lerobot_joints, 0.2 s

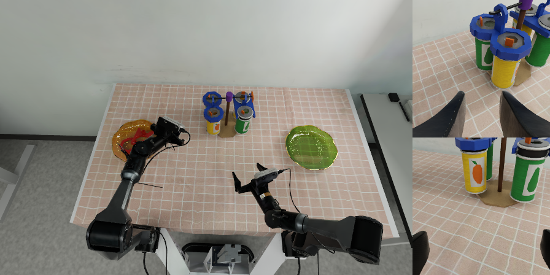R joints 68 71 -17 64 -48 -37, 243 -99 167, 87 36 -34, 38 -92 0, 101. L joints -2 75 -54 -65 26 73, 386 183 258, 76 -42 -50, -49 -87 0, 29. Camera -91 41 1034, 49 3 -87, 3 -100 -1
{"right_j1.pos": 67.6, "right_j2.pos": 71.3, "right_j3.pos": -16.7, "right_j4.pos": 63.6, "right_j5.pos": -48.0, "right_j6.pos": -36.7, "right_grip.pos": 100, "left_j1.pos": -2.3, "left_j2.pos": 75.3, "left_j3.pos": -54.1, "left_j4.pos": -64.5, "left_j5.pos": 25.7, "left_j6.pos": 73.4, "left_grip.pos": 29}

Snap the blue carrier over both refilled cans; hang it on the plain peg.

{"right_j1.pos": 67.6, "right_j2.pos": 71.3, "right_j3.pos": -16.7, "right_j4.pos": 63.6, "right_j5.pos": -48.0, "right_j6.pos": -36.7, "right_grip.pos": 100, "left_j1.pos": -0.4, "left_j2.pos": 74.4, "left_j3.pos": -51.2, "left_j4.pos": -72.1, "left_j5.pos": 26.6, "left_j6.pos": 82.6, "left_grip.pos": 30}
